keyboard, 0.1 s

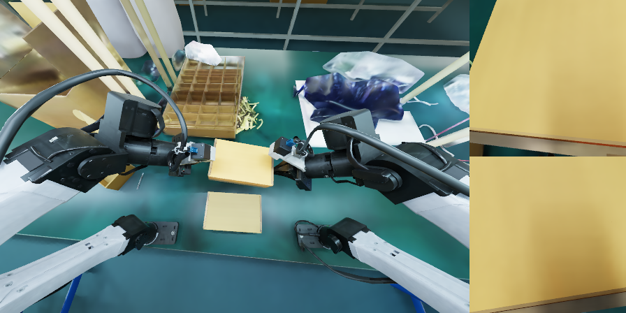R 117 379 116, -68 72 12, 28 10 95, 0. L -83 350 145, 71 68 16, -3 26 -96, 0. Camera 554, -1 92 40, 100 1 0

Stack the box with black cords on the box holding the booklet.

R> a2 f1 s14 L> a4 f1 s15 j1
